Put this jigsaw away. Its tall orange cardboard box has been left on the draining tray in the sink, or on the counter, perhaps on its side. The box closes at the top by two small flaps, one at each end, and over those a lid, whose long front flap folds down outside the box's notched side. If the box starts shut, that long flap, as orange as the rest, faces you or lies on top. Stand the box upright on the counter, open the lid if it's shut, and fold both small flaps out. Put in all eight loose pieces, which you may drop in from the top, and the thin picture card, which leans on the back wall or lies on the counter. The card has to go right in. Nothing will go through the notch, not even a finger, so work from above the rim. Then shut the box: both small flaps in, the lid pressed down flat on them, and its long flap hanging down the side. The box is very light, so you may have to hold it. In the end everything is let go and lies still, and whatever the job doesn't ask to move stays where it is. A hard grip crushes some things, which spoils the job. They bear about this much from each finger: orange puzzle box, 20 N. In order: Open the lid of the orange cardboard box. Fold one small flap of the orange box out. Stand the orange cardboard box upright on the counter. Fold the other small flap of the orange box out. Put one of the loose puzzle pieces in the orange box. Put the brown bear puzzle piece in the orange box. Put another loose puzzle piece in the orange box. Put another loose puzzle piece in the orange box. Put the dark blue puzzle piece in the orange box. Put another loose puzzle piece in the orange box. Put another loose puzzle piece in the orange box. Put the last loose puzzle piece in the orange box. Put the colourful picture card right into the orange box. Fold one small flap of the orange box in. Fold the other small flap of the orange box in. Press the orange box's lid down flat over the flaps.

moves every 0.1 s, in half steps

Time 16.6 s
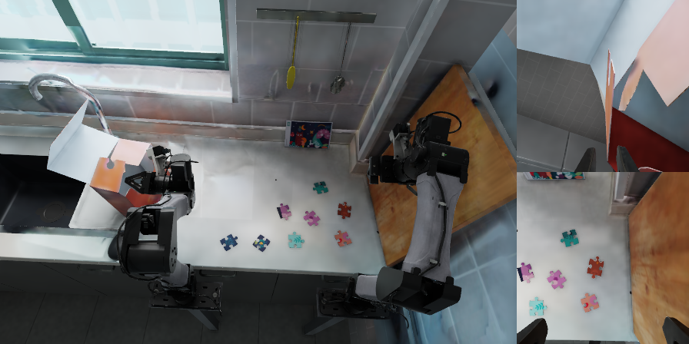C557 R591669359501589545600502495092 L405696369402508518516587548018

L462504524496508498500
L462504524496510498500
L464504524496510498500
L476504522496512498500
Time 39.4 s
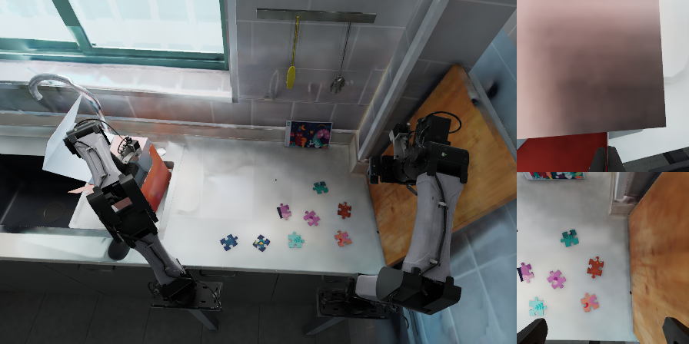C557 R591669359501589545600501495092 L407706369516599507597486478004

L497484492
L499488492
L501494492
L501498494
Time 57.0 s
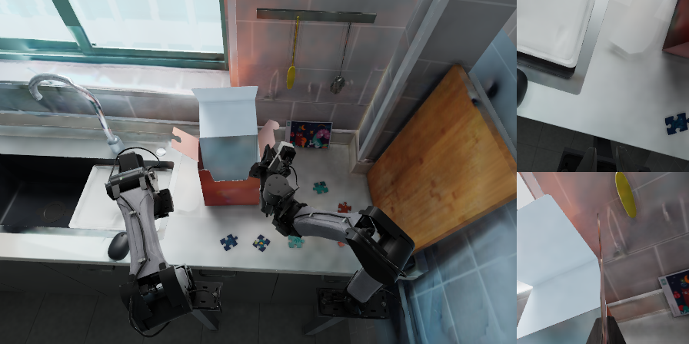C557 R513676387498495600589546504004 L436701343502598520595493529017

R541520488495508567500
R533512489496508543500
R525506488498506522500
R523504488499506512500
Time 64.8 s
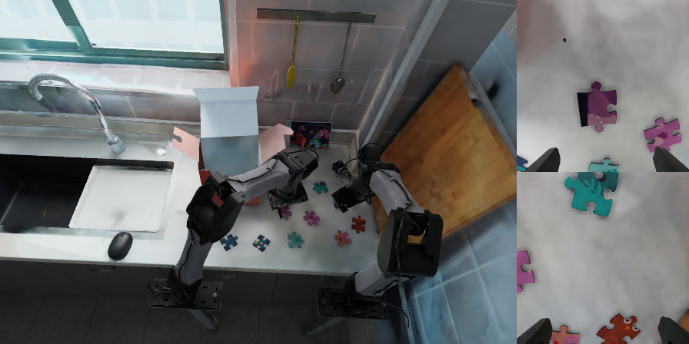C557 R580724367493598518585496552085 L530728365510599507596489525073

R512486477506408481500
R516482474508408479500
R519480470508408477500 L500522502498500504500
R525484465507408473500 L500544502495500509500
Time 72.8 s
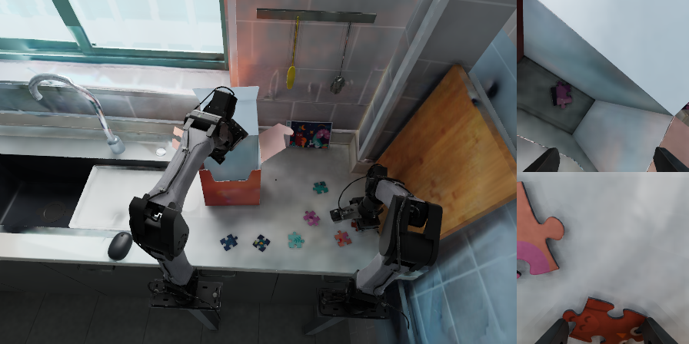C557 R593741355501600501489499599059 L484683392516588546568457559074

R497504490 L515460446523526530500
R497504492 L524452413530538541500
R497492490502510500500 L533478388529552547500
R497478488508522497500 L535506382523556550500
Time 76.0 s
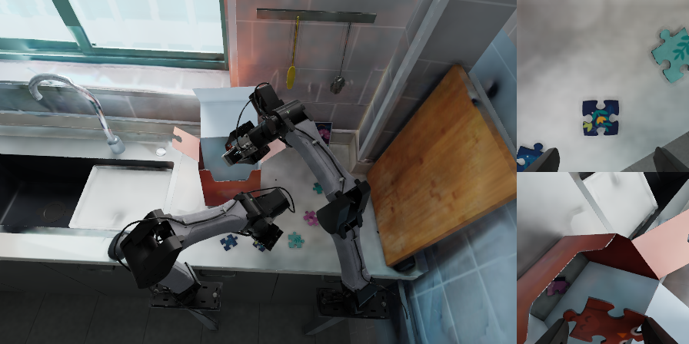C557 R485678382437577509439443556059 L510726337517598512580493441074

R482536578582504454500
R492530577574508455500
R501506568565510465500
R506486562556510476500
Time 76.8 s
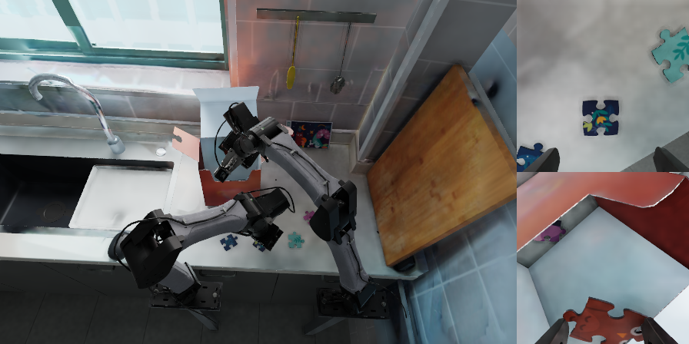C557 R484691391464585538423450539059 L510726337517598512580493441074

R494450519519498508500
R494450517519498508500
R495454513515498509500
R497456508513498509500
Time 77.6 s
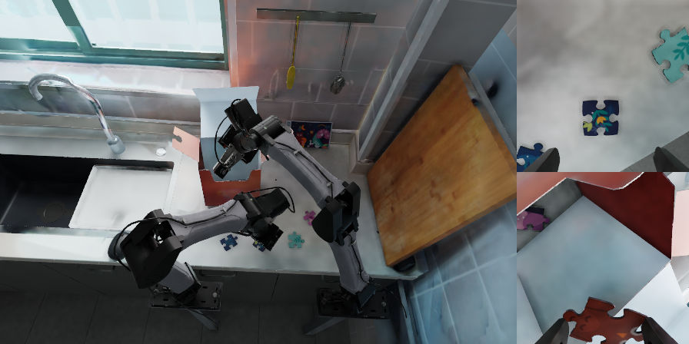C557 R484685393460580545424444533059 L510726337517598512580493441074

hold
hold
hold
R500500500500500500520 L500520498495500507500
R500500500500500500520 L500542498489500515500
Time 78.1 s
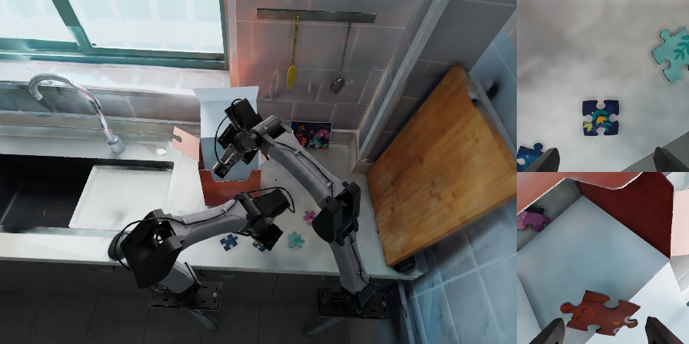C557 R484685393460580545424444533065 L510726337517598512580494441074

R501482488495508509514 L500560496484500522500
R503464474490516519500 L502566498484500522500
R535432452483532530500 L508548501487500515500
R566410431476546539500 L515532507493500509500
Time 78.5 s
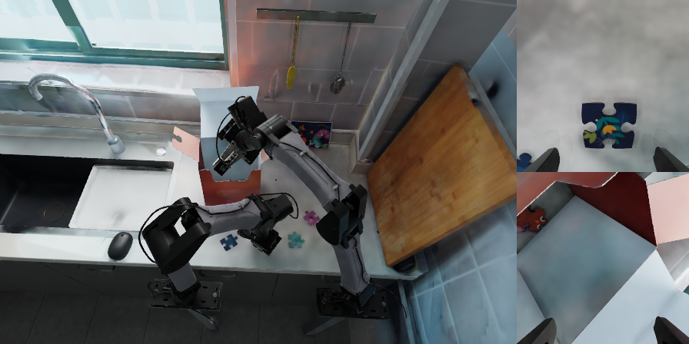C557 R486677390458577547432438540078 L507738335502600502581500441074

R599418422468554539500 L519516510496500504500
R619438424464558538500 L521510510
R635480426457560532500 L519506510498500500500
R644514430452562527500 L517508508
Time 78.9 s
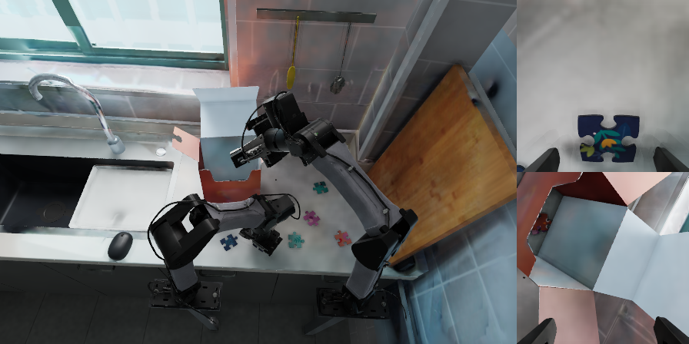C557 R505659378456571555460430559078 L508741335500600501581500441074

R641538426452562525500 L517508508498500502500
R639546422454562527500 L515508507
R637562420456564526500 L515504507
R633572419456566526500 L515502507
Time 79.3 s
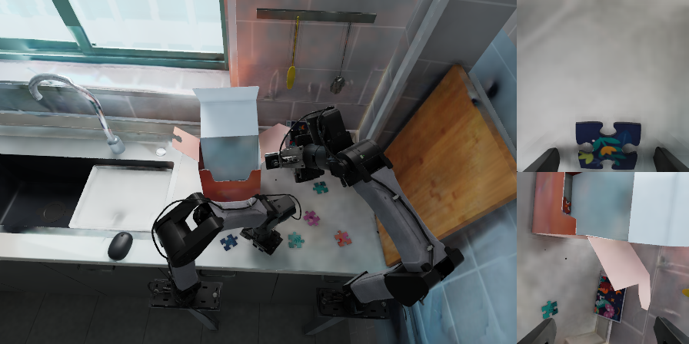C557 R529660367464573558491435575078 L508742335499600500581501441074

R625592421458570526500 L515502507
R619608426458572524500 L515500507
R612626433460574524500 L515500507
R607632441462576524500 L515502507
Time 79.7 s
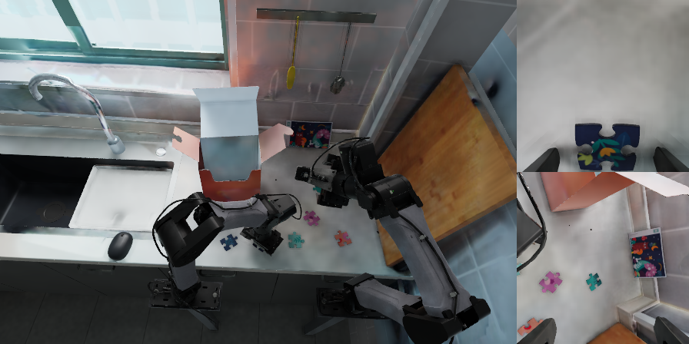C557 R547670356473576559521444580078 L508742335499600500581501441074

R599642448464578522500 L513502505
R592644457468580521500 L506502501
R585648467470580521500
R582650474472582519500
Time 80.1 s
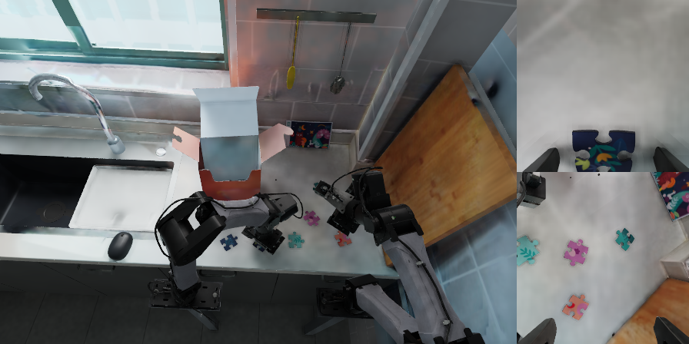C557 R563691346488583554555460573078 L509742336499600500581501442074

R574650479472582519500
R568652481470582519500
R557638484468576521500
R547624487466570521500
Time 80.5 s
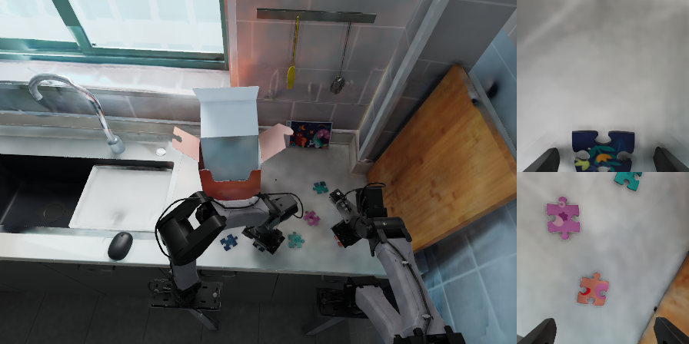C557 R574712342500590544582475551078 L509742336500600500581500442074

R530594495470554519500
R514576495472540519500
R503550494481526514500
R499534490487516511500
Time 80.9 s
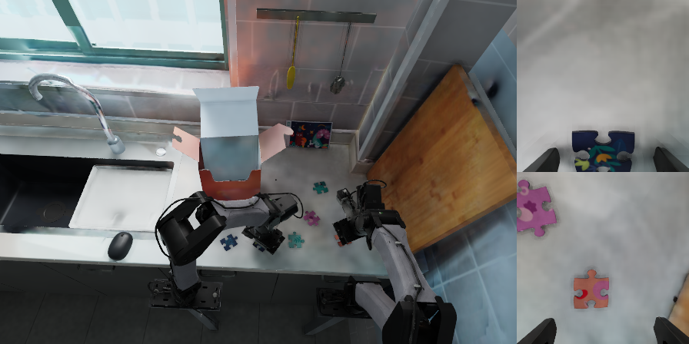C557 R579722343504594533593485534078 L509742336500600500581500442074

R494530484489510509500
R494532482487508509500
R494532480487506507500
R494532480487506507500
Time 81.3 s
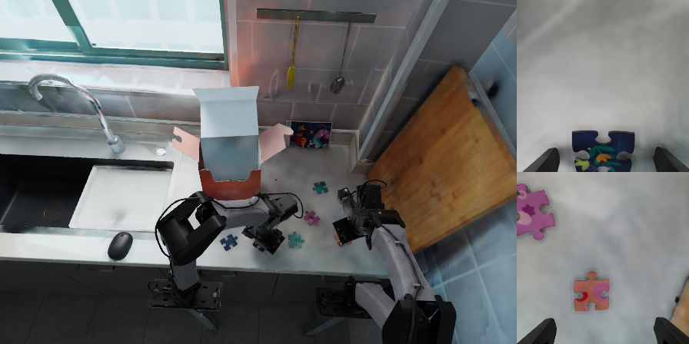C557 R578723343503595532594486532078 L509742336500600500581500442074

R496526482489504507500
R497516488492504505500
R497508494
R498504496
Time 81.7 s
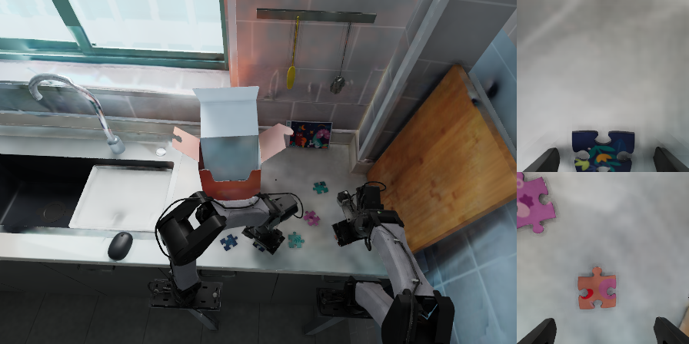C557 R578726341502596529595489530078 L509742336500600500581500442074

R500502496
hold
hold
R500522500490498499500 L500500500498500502462
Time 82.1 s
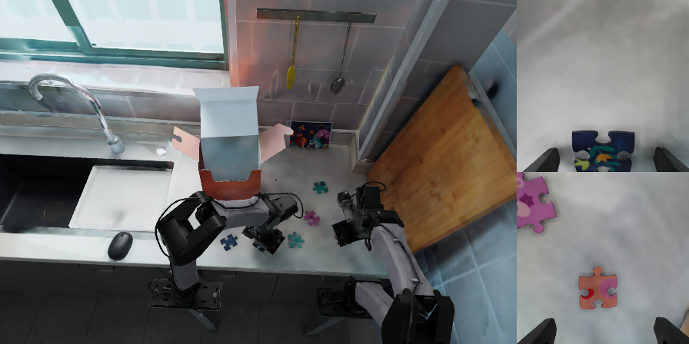C557 R578726341501596528595490530078 L510742336500600500581500442066

R498544502480498500500 L500500500498500502462
R499562506472498501500 L496500500500500502479
R499566510472498501500 L492500499500500502495
R499550512478500500500 L492500499500500502495
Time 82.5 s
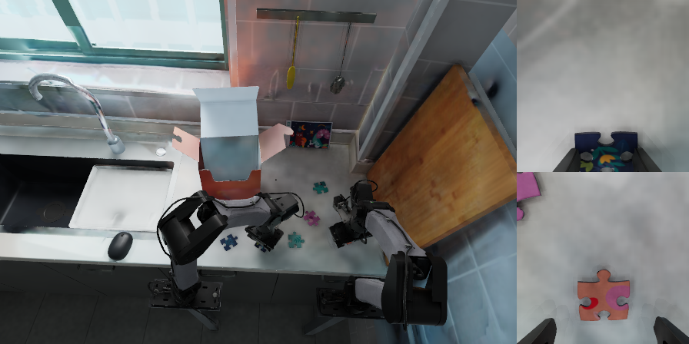C557 R578735340501599512595496531078 L511742336500600499581499442042

R499532514486500499500 L492500497500502502495
R500516516492500499500 L494478501510510503505
R500506518496498498500 L492456505518518502500
R500500520498498498500 L490408525539526504500
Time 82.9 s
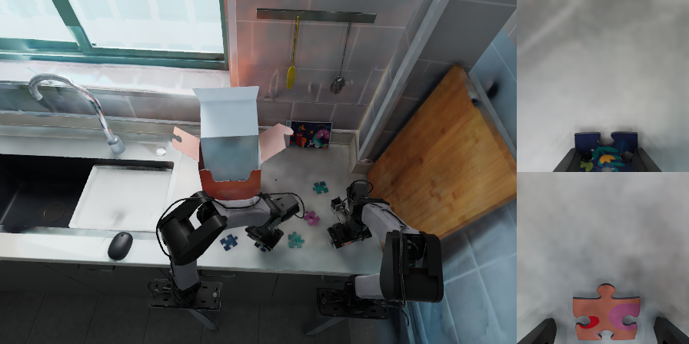C557 R578741339500600502595499531078 L510742337500600501581501441042

R500500518496498498500 L488362543557532504500
R499504512494498499500 L484332562567526505500
R499508510492498499500 L479322576569518509500
R498508504494496499500 L464328580566506514500
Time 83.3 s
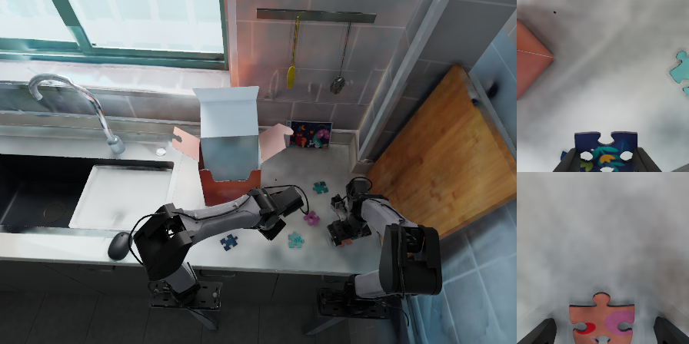C557 R578741341500600500595500530078 L511721344503596528574517435042

R498508504496496498500 L451334577564498516500
R498508502 L439336576560486514500
R498508502 L431330577559478510500
R498508502 L424330582557466504500
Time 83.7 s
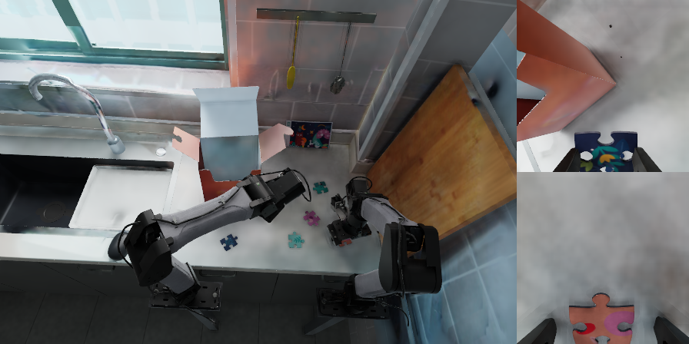C557 R578741341500600499596500530078 L507697357497583555576538447042

R498508502 L412334585554458499500
R498508502 L404350590547446489500
R498508502 L401362592542436478500
R498508502 L409402593531434463500
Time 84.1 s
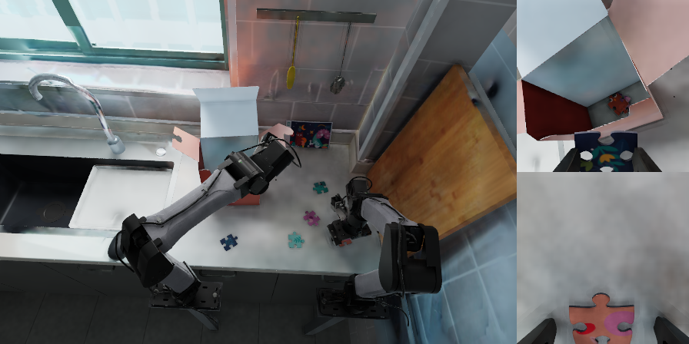C557 R578741341500600499596500530078 L495676372486571569589539477042

R498508502 L421444594520434454500
R498508502 L443500592502446443500
R498508502 L471528591495458430500
R498508502 L497536577494478420500
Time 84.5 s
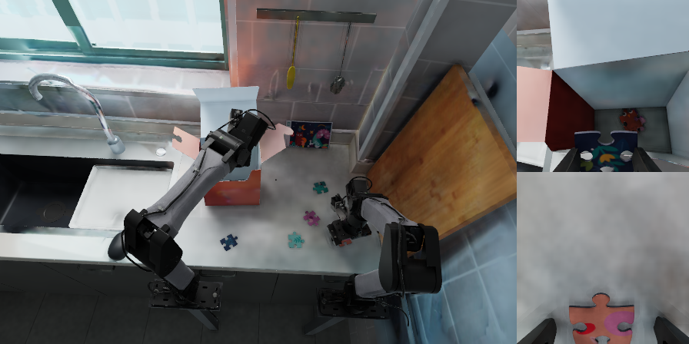C557 R578741341500600499596500530078 L481679385481576561598519507041

R498508502 L517532567496492418500
R498508502 L531522547499504430500
R498508502 L536514535500510442500
R498508502 L539498524506510459500
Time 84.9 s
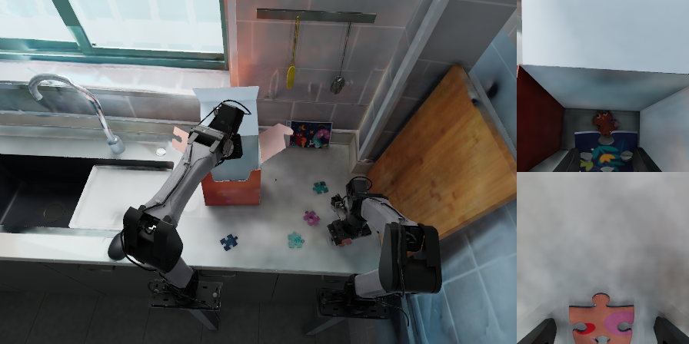C557 R578741341500600499596500530078 L481685391501583556599491512041

R498508502 L532488519507508473500
R498508502 L524484516510506483500
R498508502 L517482514511504487500
R498508502 L512482515511502489500
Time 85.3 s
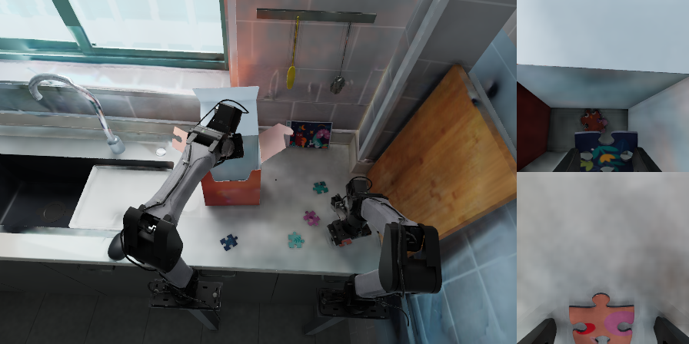C557 R578741341500600499596500530078 L483686391507583555598485510041

R498508502 L510482515509502491500
R498508502 L505484512509500493500
R498508502 L503486508508500495500
R498508502 L502490504506500497500
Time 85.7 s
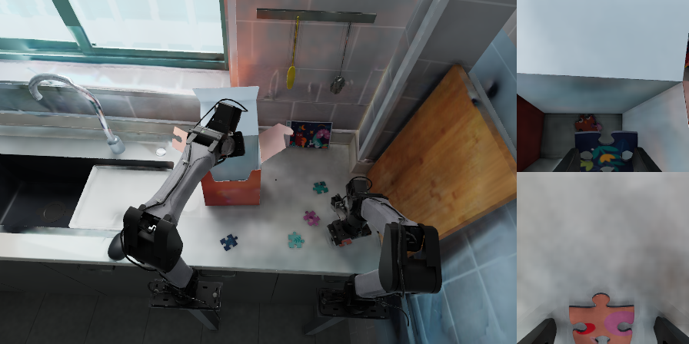C557 R578741341500600499596500530078 L484685393510581558598481509041

R498508502 L500490500
R498508502 L498492498
R498508502 L498492496
R498508502 L498494496
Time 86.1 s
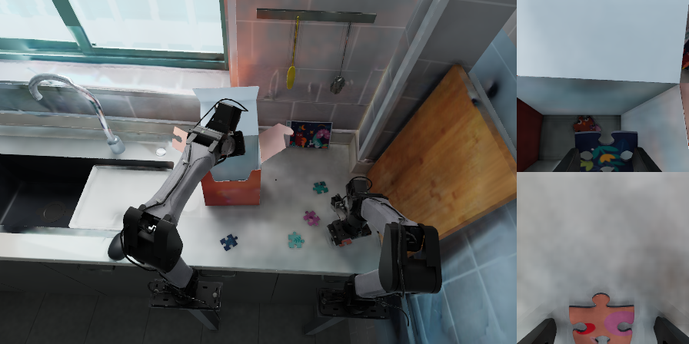C557 R578741341500600499596500530078 L484684393511580559598481508041

R498508502 L498494496
R498508502 L498496496
R498508502
R498508502
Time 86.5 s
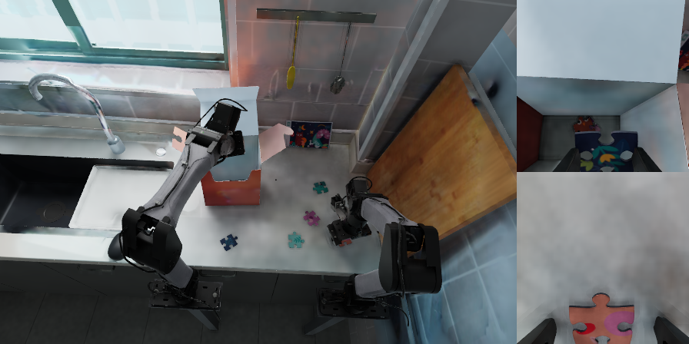C557 R578741341500600499596500530078 L484683393511580559598480508041

R498508502
R498508502
R498508502498496498461 L498502500498500500532
R498508502498496498461 L498502500498500500532
R496506500496496500479 L500502500498500500519
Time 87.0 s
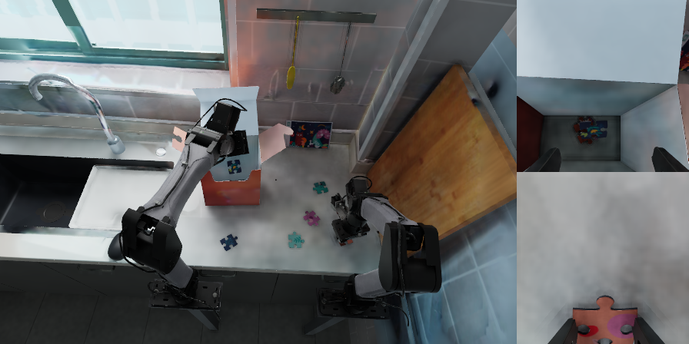C557 R579741342501600500595499530044 L484683393511580559598480508072

R496502496496496500495
R498502496496496500495
R496502496496496500495
R496502496496496500505 L502494478503506510500
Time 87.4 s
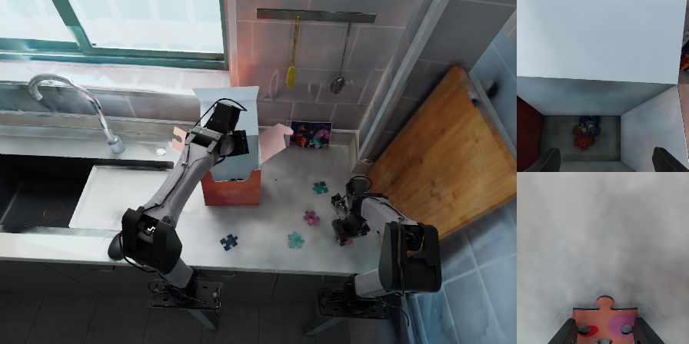C557 R579741342501600500595499530044 L484683393511580559598480508072

R496502496496496500500 L502486458508510519500
R496502496496496500500 L499484412511522535500
R496502496496496500500 L500484375515534549500
R490490501505498493500 L490510358511546555500
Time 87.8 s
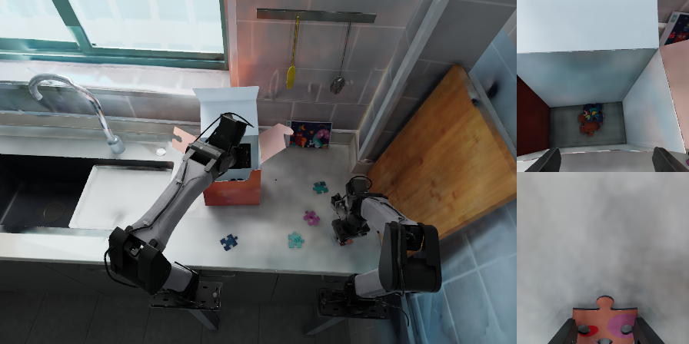C557 R579741342501600500595499530044 L486681382510578562599488498072

R484476504515498485500 L480534361506552558500
R461438512536502480500 L472572376498556557500
R450402521554506481500 L475594388489560555500
R436376524560508492500 L478612400483562552500
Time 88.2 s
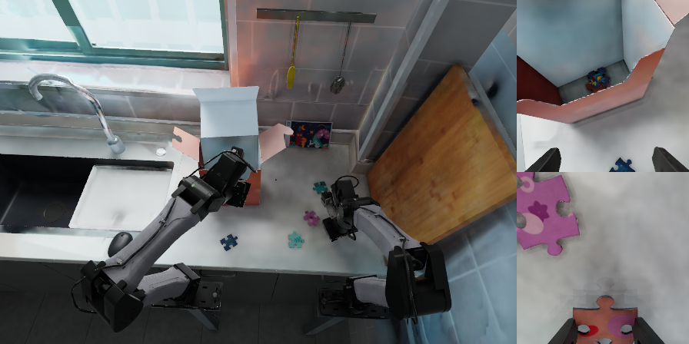C557 R570735345504599516594491534044 L485688360512579560595509469072

R431374517551508503500 L483618407480564546500
R429376509533504511500 L488626415474564539500
R425370509528496517500 L494630416469566533500
R421366510522490520500 L501624426466564523500
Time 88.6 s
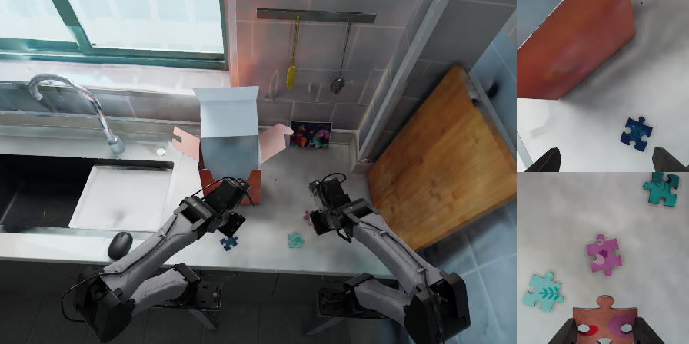C557 R553715348494592539592490537044 L481710345510590543576521439072

R416368504516482521500 L505616433465560513500
R410370503510476521500 L512586457470550503500
R404378505506470522500 L516566474478540496500
R399390512502466518500 L515538490485528495500
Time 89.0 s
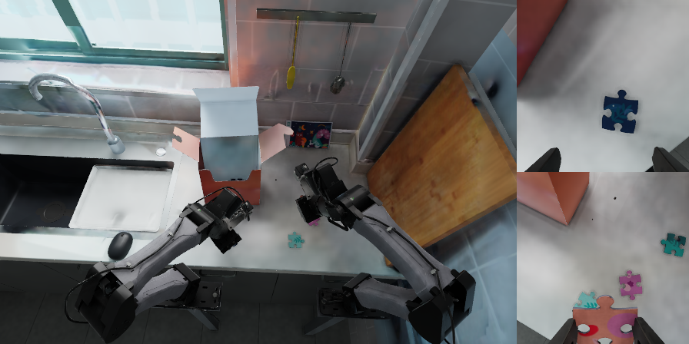C557 R540697351480587545588496547044 L480723338513595527562514423072

R395394516502462516500 L516524494492520497500
R388400527505458514500 L514512497496514496500
R387406535507454511500 L510510497498508498500
R384420546511452507500 L506510495498506500500
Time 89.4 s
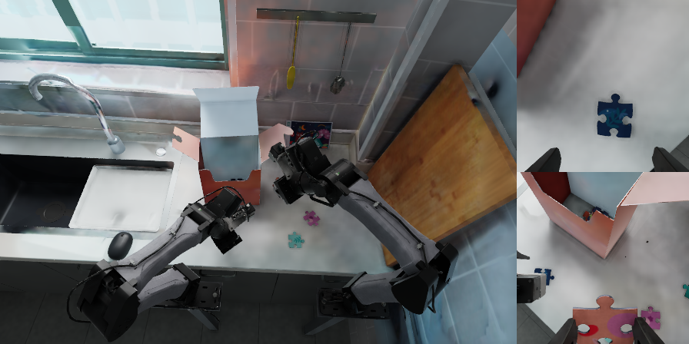C557 R519681359463583541577504563044 L482725338516596525558511419072

R381432556515452505500 L504510496496506500500
R382452566516454500500 L502510496496504500500
R383466576520456498500 L502508496
R390488585522462494500 L500504498
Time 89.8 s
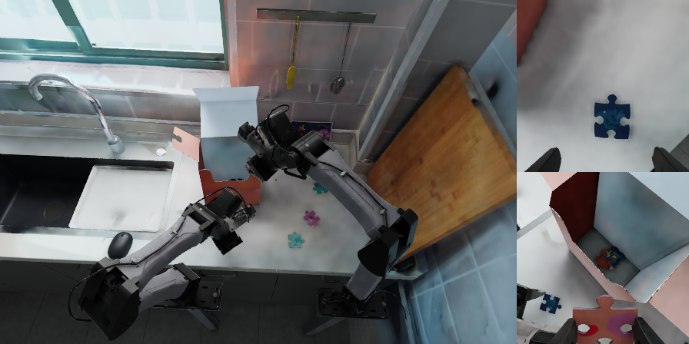C557 R500676372454581537564501577044 L482726337517596523556510418072

R396504591523466492500
R414518591525474486500
R430526589526480483500
R459520570524490480500
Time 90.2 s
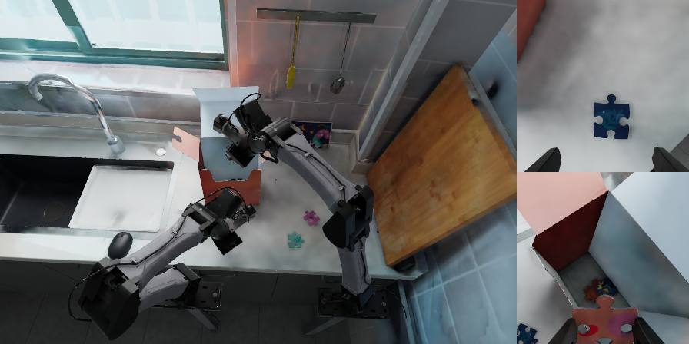C557 R485683387454580537554492584044 L482726337517596523556510418072

R481514556522498480500
R497498534519500484500
R506488518515500488500
R507484507511500491500
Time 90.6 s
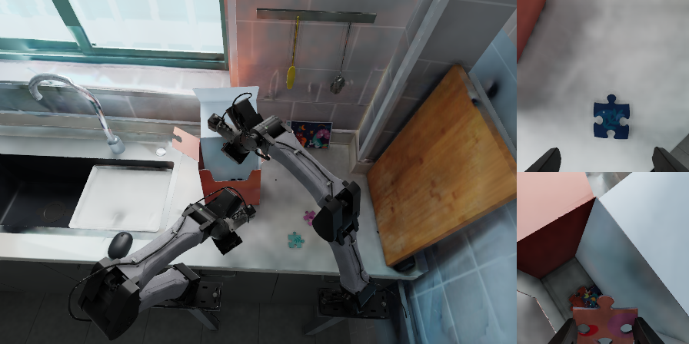C557 R483686392458581541553485583044 L482726337517596523556510418072

R505484506509500493500
R504484504509498493500
R502486502509498493500
R502490502508498495500
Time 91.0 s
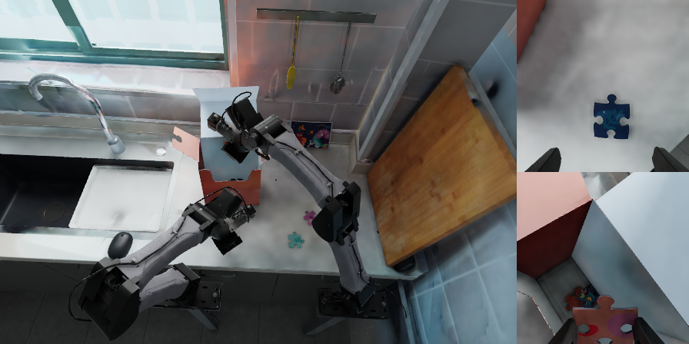C557 R484685393459580544553482583044 L482726337517596523556510418072

R502494502
R502496502
R502496502
R502496500
